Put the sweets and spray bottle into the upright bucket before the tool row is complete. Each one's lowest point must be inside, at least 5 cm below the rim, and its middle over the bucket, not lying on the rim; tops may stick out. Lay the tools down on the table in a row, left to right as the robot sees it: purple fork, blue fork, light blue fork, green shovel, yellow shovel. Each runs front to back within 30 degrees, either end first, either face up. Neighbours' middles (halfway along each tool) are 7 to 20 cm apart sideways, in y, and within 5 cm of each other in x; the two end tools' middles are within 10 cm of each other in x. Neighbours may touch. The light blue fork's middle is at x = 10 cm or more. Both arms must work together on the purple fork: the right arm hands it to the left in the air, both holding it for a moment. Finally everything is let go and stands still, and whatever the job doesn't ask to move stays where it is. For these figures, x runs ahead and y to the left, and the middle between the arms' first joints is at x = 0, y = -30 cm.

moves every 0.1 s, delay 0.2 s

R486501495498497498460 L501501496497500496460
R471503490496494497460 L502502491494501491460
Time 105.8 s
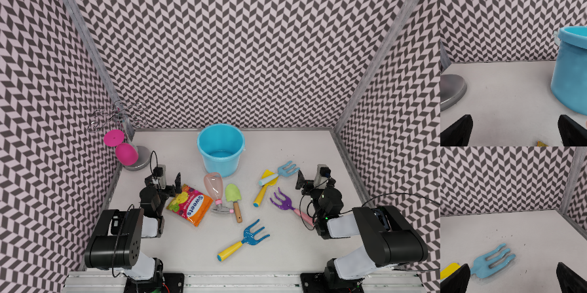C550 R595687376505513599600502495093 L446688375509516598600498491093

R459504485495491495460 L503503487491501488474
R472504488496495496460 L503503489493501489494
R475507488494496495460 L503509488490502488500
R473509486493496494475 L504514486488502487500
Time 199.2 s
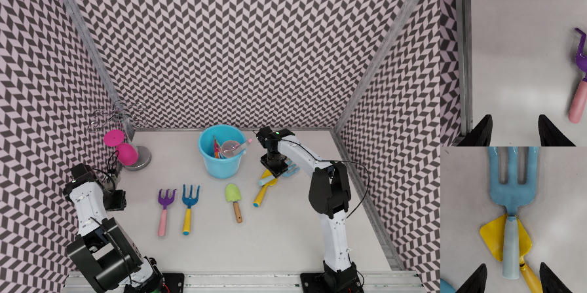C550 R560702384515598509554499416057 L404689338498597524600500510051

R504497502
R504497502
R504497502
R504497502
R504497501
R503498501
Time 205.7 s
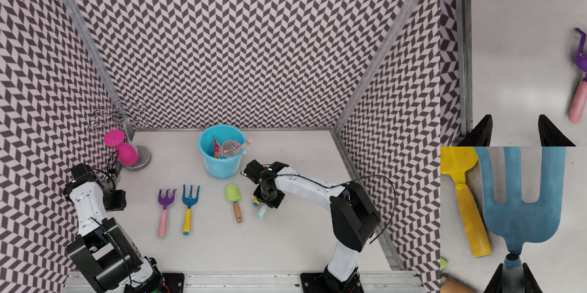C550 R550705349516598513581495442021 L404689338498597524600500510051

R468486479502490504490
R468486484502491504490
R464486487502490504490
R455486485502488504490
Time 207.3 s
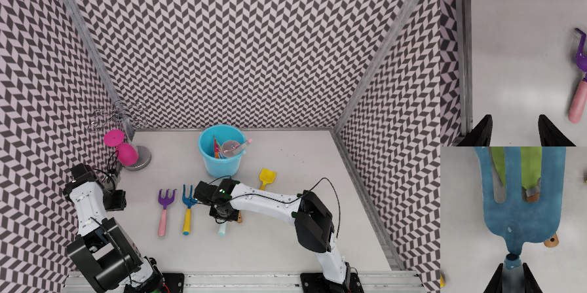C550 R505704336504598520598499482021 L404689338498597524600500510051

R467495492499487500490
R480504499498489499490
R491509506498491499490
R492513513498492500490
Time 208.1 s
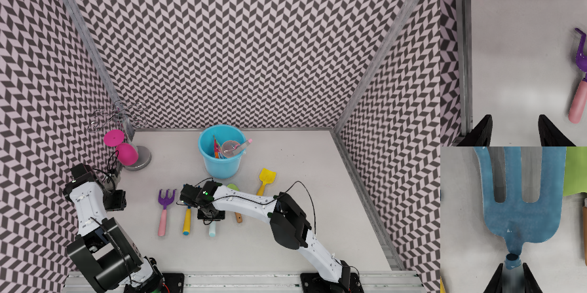C550 R494713339505598519600495497021 L404689338498597524600500510051

R491501503500497504490
R492503501500498503490
R493504500500498503490
R495505500499498502490
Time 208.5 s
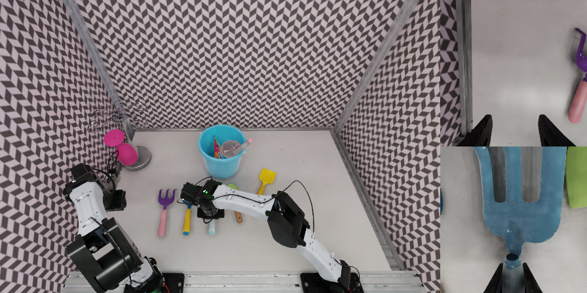C550 R493715341503598520600497499021 L404689338498597524600500510051

R497506500
R497505500
R497503499
R498502498
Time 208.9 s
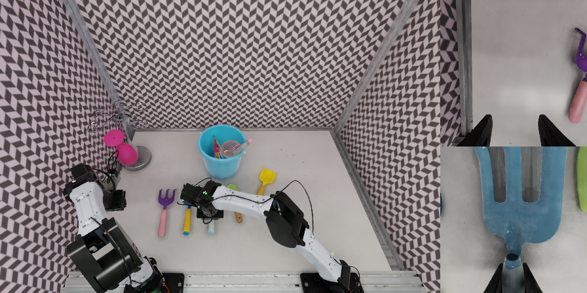C550 R492717342502598521600498499021 L404689338498597524600500510051

R499501498
R499501498
R500501497
R500501497
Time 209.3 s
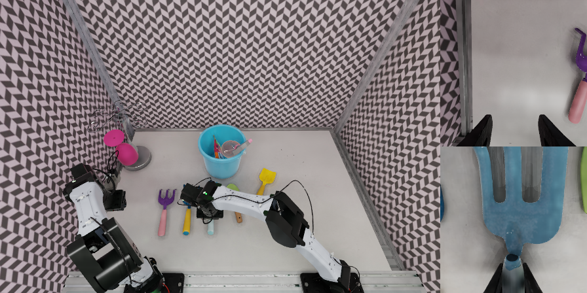C550 R491717342501598521600499500021 L404689338498597524600500510051

R500501497
R500500497
R500500497
R500500497
R500500497
R500500497
R500500497
R500500497
R500500497
R500500497
R500500497
R500500497
R500500497
R500500497
R500500497
R500500498
hold
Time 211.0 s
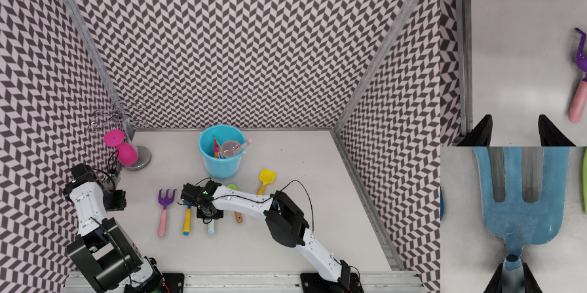C550 R491718342501598521600499500021 L404689338498597524600500510051

hold
R500499499500500500532
R500500499500500500532
R501499500500500500526
R500498502
R500498502
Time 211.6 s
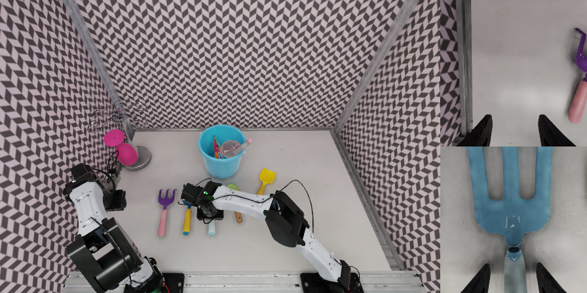C550 R491718341501598519600499501051 L404689338498597524600500510051

R500498502
R500476502
R500453502
R509450501501502500500
R518457500502504501500
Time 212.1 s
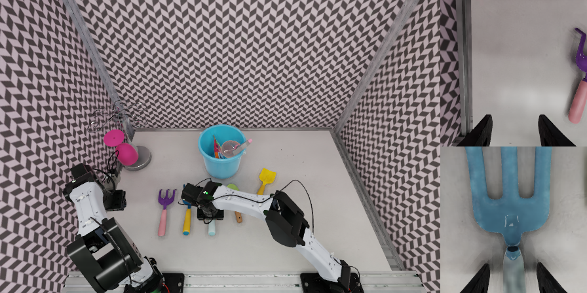C550 R492717341501598518600499501051 L404689338498597524600500510051

R533473495500506500507
R537476496500508501507
R535475500502510504500
R531475502503511507500
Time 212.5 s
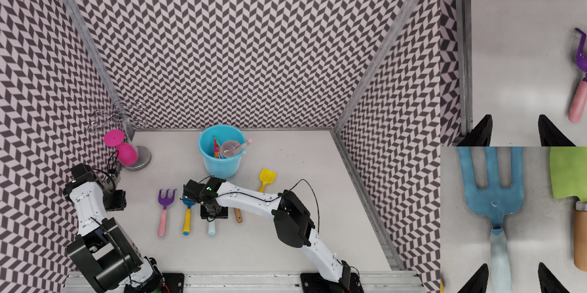C550 R500710338506599513600494500058 L404689338498597524600500510051

R532478502503511507500
R533479503503512508500
R533481504503512508500
R533481510503513507500
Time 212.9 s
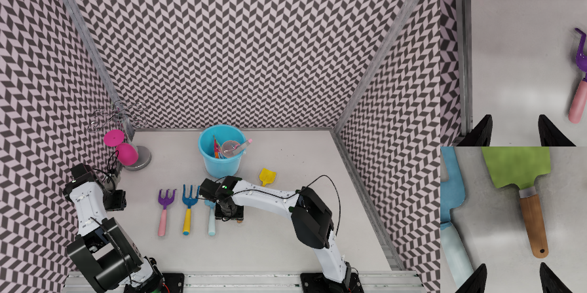C550 R513708336507599510599494492058 L404689338498597524600500510051

R533482516503513507500
R532483520502513507500
R532485526502513506500
R529484531502512505500
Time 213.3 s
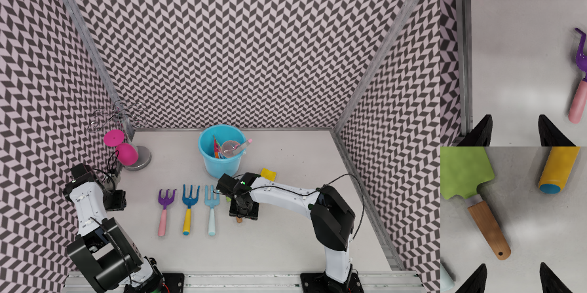C550 R528707337506600505597496478058 L404689338498597524600500510051

R527485533502511505500
R525486536501510504500
R522485538501509504500
R518485539501508503500
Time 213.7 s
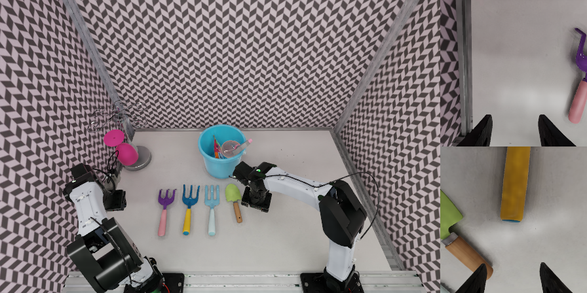C550 R537706345504600502594497466058 L404689338498597524600500510051

R511489529501505501500
R509493523500503500500
R508494519500503499500
R507492521501503500500
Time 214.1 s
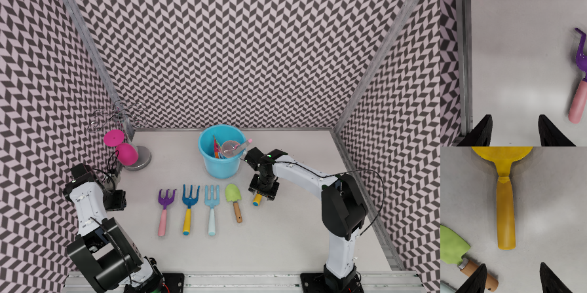C550 R544704356500600500590500457058 L404689338498597524600500510051

R508492521501504500500
R507492518501503500500
R505492515
R504493513501502499500
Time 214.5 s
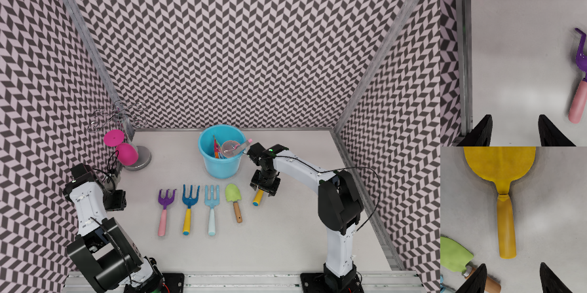C550 R546704361500600498589500454058 L404689338498597524600500510051

R504493513
R505493514502503499500
R505493513502502499500
R504492510
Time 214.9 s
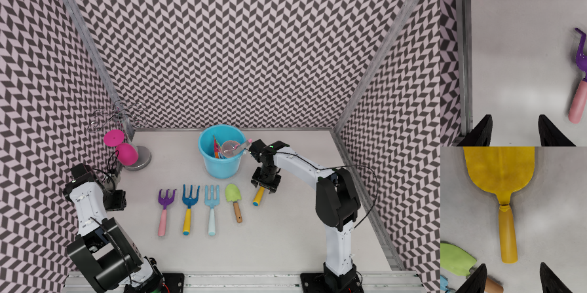C550 R547704364499600497588499452058 L404689338498597524600500510051

R502492508
R501493506
R500493506
R500493507
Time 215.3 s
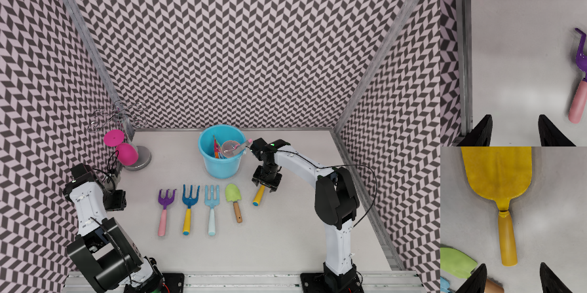C550 R548704365499600497588499452058 L404689338498597524600500510051

R501493507
R501493507
R501493507503501499500
R501493507503501499500
R501493507503501499500
R501493507503501499500
R501493507503501499500
R501494506
R502496504
R503499502
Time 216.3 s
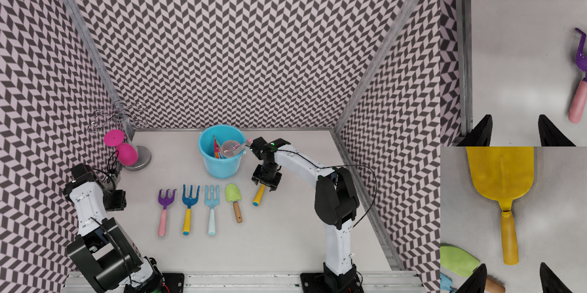C550 R547703366499600498588500452058 L404689338498597524600500510051

R502500501
hold
hold
hold
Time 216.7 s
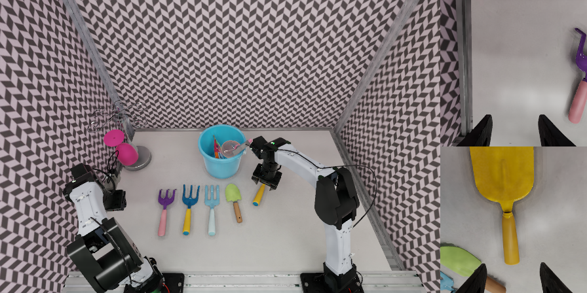C550 R547702367499600499588500452058 L404689338498597524600500510051

hold
R500511505500498500500
R498520509500496500500
R497521510500496500500
R497523509501496500500
R497519507502496501500
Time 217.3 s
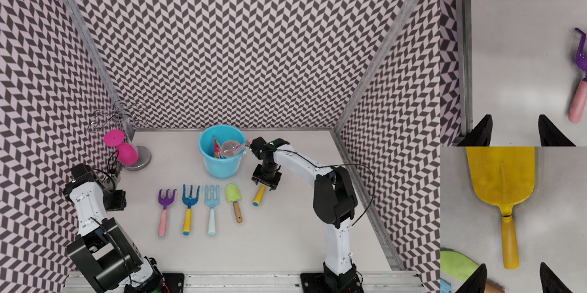C550 R548706367501600497588498453058 L404689338498597524600500510051

R498518506503497501500
R499516503501497501500
R500517502
R499515501
